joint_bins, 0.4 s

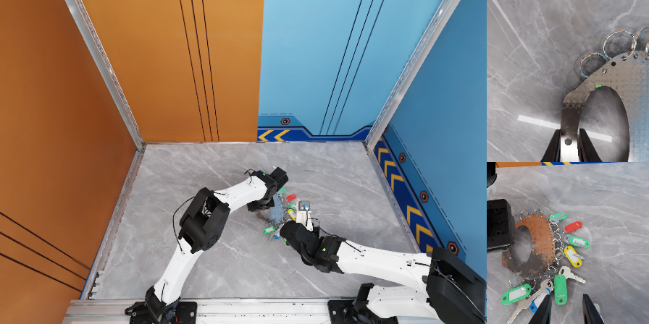R joints 56 72 34 -13 41 43, 257 -128 106, 80 0 -60, -2 -100 -2, 32. L joints -44 132 106 -56 -16 -55, 372 6 29, 27 11 -96, 20 -98 -6, 19. Camera -129 53 896, 65 0 -76, -1 -100 -1

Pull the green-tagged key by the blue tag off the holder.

142 162 156 114 128 150 81 133 127 126 119 123 98 0
